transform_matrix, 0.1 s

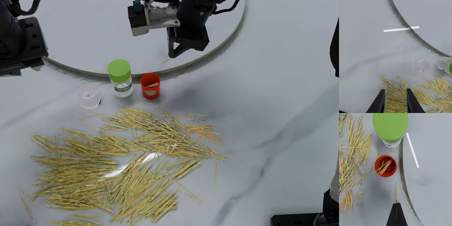R 354 -47 110, 1 32 -95, 100 8 4, 0. L 275 220 160, 30 12 -95, 34 -94 -1, 29. Camera -62 -12 531, 53 -4 -85, -5 -100 2
right matrix: -0.088 0.996 0.008 0.354 0.945 0.081 0.316 -0.047 0.314 0.035 -0.949 0.110; gripper: 0.000
left matrix: 0.892 0.338 0.300 0.275 0.316 -0.941 0.121 0.220 0.324 -0.013 -0.946 0.160; gripper: 0.029

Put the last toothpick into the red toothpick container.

right matrix: -0.005 1.000 -0.017 0.339 0.999 0.006 0.034 -0.022 0.034 -0.016 -0.999 0.119
left matrix: 0.892 0.338 0.301 0.275 0.316 -0.941 0.120 0.220 0.324 -0.012 -0.946 0.161; gripper: 0.030
